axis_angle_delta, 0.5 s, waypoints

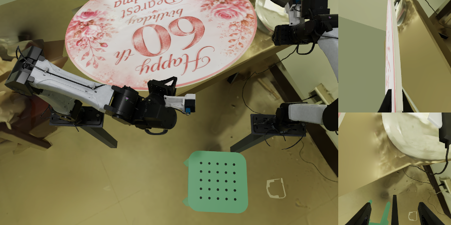R 288 -370 420, 46 5 -89, 10 -99 0, 65. L 64 22 484, 81 -48 -34, -44 -11 -89, 11. Camera -259 25 1187, 30 1 -95, 5 -100 0

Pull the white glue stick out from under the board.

right position: 0.0 0.0 0.0; rotation: 0.64 0.74 0.24 0.1; gripper: 6.6
left position: 5.6 1.3 13.3; rotation: 0.07 0.99 -0.10 6.3; gripper: 0.4
